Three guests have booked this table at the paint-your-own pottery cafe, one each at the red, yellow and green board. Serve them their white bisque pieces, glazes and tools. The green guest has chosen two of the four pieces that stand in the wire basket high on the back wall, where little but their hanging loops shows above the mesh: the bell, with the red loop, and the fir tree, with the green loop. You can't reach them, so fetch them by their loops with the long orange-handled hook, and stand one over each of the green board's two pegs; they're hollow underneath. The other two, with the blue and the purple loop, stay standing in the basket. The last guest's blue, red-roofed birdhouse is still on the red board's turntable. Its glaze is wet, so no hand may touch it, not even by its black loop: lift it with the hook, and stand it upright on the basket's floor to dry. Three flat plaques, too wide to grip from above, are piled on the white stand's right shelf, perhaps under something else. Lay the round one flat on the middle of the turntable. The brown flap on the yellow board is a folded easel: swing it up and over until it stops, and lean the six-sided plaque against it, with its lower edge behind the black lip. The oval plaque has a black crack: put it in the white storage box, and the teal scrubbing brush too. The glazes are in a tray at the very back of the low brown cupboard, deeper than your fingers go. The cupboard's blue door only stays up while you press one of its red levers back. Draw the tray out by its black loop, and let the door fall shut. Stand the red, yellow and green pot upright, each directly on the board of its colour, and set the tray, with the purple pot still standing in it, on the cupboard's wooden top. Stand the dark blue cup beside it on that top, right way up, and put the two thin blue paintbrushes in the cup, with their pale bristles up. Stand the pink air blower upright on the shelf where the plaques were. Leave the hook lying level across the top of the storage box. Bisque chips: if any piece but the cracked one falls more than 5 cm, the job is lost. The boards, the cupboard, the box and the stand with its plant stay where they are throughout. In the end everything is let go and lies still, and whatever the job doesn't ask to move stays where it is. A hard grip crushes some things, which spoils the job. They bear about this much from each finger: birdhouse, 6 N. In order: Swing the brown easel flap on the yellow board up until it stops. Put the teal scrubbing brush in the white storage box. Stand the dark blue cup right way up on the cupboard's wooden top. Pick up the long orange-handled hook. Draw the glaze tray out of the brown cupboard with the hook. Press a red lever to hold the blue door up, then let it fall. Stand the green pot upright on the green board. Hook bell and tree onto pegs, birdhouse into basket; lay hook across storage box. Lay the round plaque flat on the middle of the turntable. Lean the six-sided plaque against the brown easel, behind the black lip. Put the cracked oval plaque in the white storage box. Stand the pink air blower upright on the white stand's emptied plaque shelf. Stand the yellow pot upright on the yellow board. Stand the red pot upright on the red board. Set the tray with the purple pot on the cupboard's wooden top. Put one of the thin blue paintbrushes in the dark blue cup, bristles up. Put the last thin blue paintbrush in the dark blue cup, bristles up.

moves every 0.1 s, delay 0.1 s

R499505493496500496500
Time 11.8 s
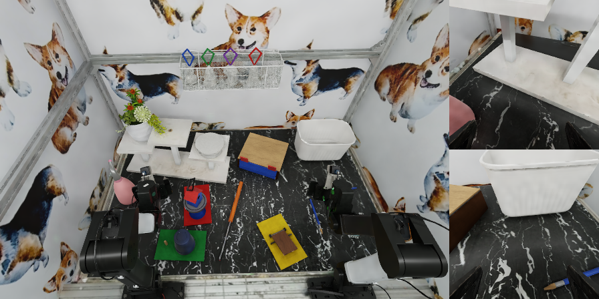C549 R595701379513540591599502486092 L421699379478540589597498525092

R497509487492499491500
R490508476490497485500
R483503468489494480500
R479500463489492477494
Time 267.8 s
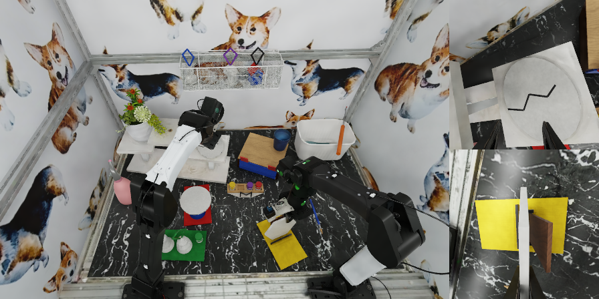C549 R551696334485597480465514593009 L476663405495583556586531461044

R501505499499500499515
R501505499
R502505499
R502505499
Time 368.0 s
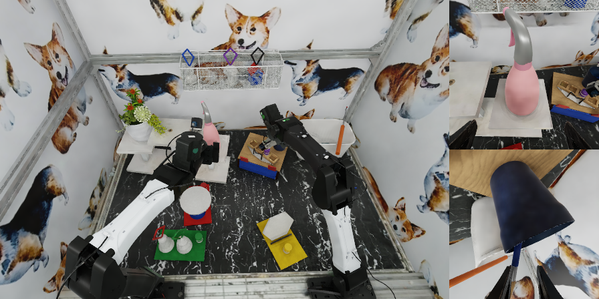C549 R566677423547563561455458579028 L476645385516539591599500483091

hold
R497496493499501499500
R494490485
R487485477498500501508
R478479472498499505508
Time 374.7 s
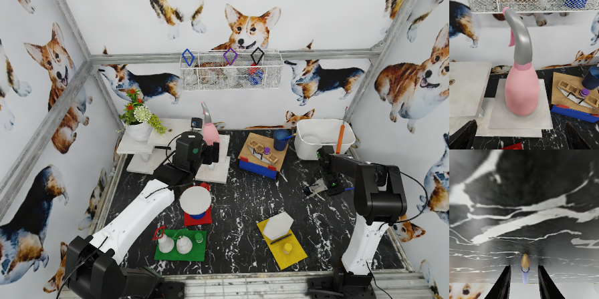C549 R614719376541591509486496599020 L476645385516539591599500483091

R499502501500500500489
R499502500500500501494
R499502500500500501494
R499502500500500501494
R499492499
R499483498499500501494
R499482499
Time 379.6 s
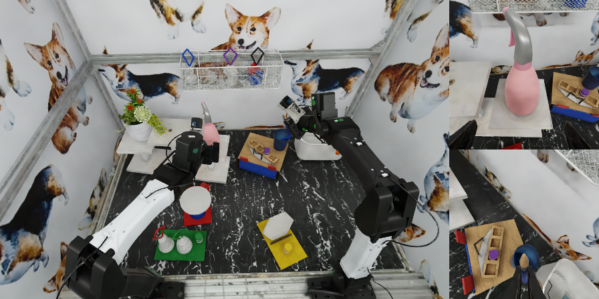C549 R554650414460554574570467563007 L476645385516539591599500483091

R496520531504503518494
R497527524503503516494
R497531518502502514494
R497536515500502513494
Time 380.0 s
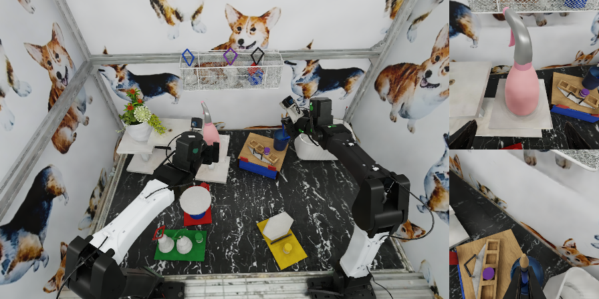C549 R554658420457547577578477558007 L476645385516539591599500483091

R498533513501501512494
R497523511502500510494
R497521510502499507494
R496518509503499506494
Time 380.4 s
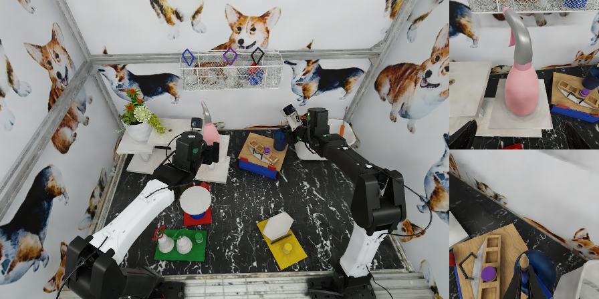C549 R555668421457547577582485555007 L476645385516539591599500483091

R495518507503498504494
R496520507502498504494
R496519507502498503494
R496516507502498503494
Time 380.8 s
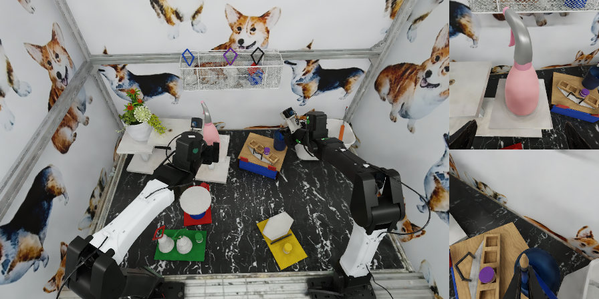C549 R555672422456546577582486555007 L476645385516539591599500483091

R496516506501498503494
R496516505501498503494
R496516504501498503494
R496515504501498503494
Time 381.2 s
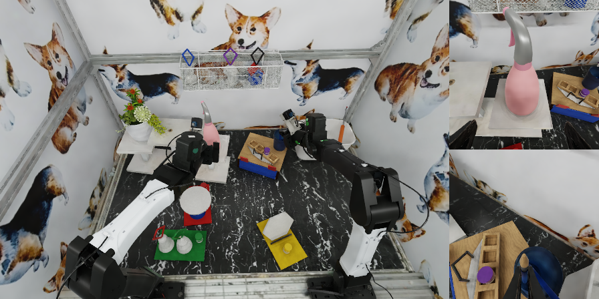C549 R555674422456546577582486555007 L476645385516539591599500483091

R496512505501498503494
R496509506501498503494
R496509506501498503494
R496506506502498503522
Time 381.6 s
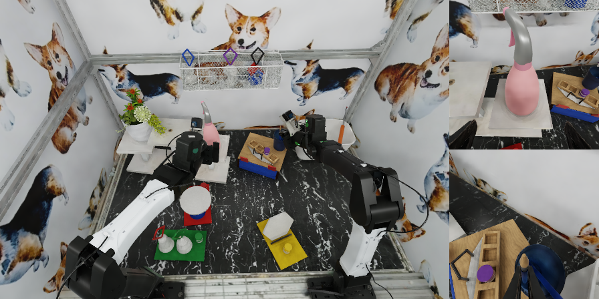C549 R555675421456547577582486555007 L476645385516539591599500483091

R497502506503498502522
R497500505503499502516
R498499504503499502500
R498499504503499502500
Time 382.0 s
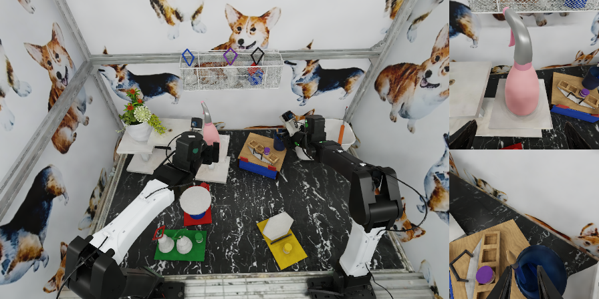C549 R555676422456546577582487555028 L476645385516539591599500483091

R498500504502499502500
R498500503
R498501503
R498501503
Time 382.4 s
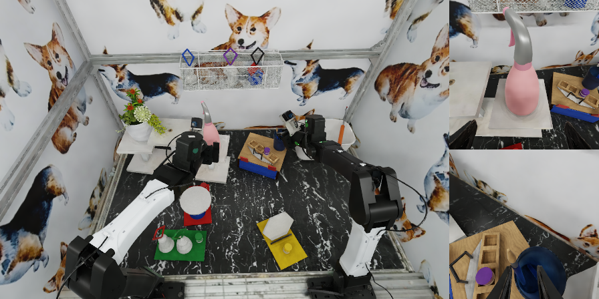C549 R555675422456545577582487555028 L476645385516539591599500483091

R498503502
R499505501
R500503500
R500502499
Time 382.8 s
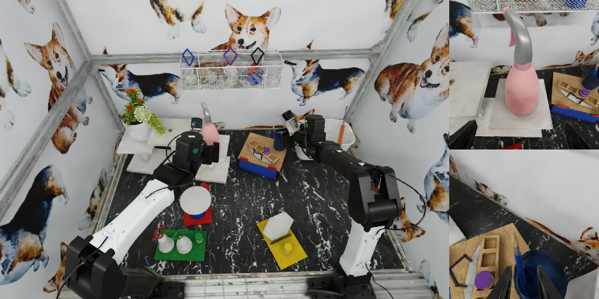C549 R554675423454544578582487556028 L476645385516539591599500483091

hold
hold
hold
hold
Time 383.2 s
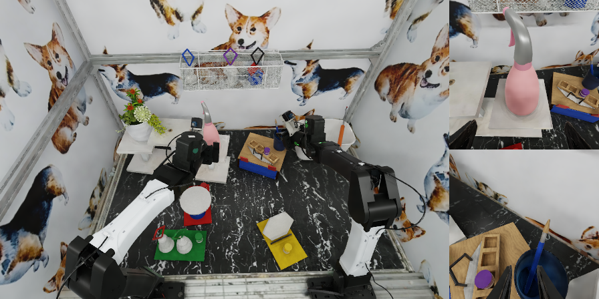C549 R554676423454544578582487556028 L476645385516539591599500483091

hold
R503498492499499499500
R506497485497498499500
R514484472497498499500
R519466461
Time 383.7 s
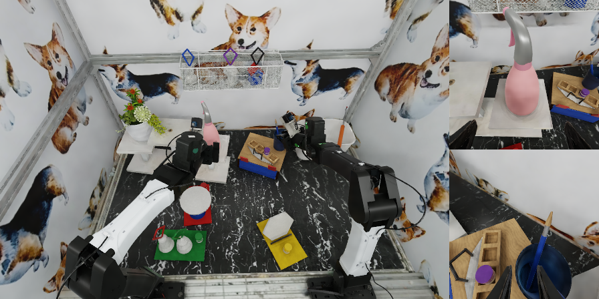C549 R556679421454547576582489556028 L476645385516539591599500483091

R521451460503499499500
R519446464506499499500
R512460475505499499500
R507477482
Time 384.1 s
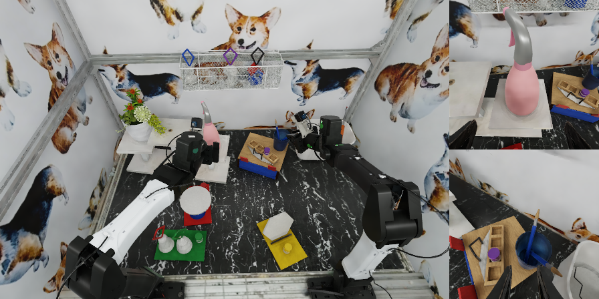C549 R563666411455544578583488555028 L476645385516539591599500483091

R502490488
R500494491
R500491493
R500490494
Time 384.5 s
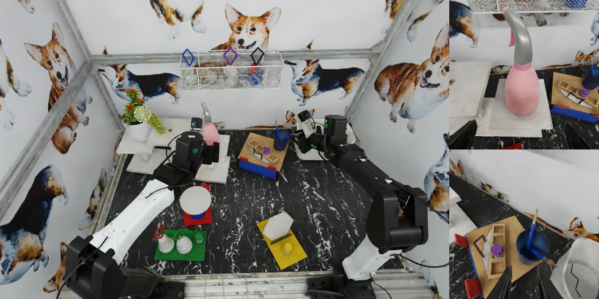C549 R564664409455545577583489555028 L476645385516539591599500483091

R500489494503499499500
R500488495503499499500
R500489495503499499500
R500492497
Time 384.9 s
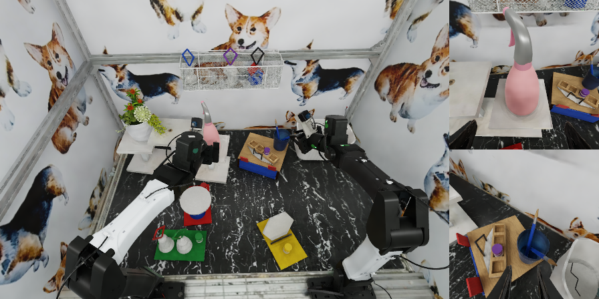C549 R564663408455545577582488555028 L476645385516539591599500483091

R500496498
hold
hold
hold
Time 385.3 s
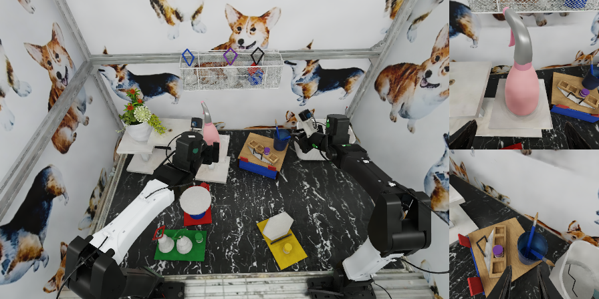C549 R564662408454544578582487556028 L476645385516539591599500483091

hold
hold
hold
hold
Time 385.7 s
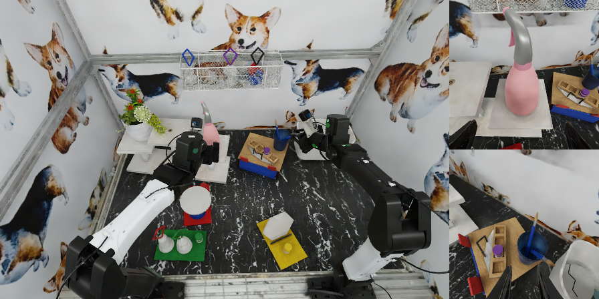C549 R564662408454544577582487556028 L476645385516539591599500483091

hold
hold
hold
hold
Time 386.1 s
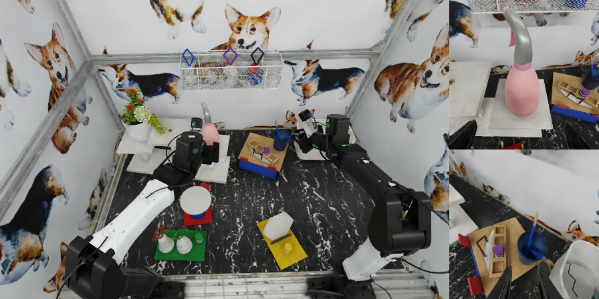C549 R564662408454544577582487556028 L476645385516539591599500483091

hold
hold
hold
hold
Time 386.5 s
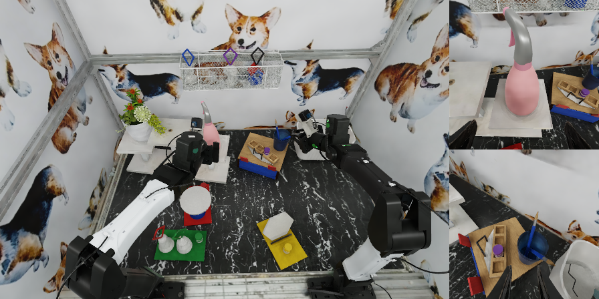C549 R564662408454544577582487556028 L476645385516539591599500483091

done
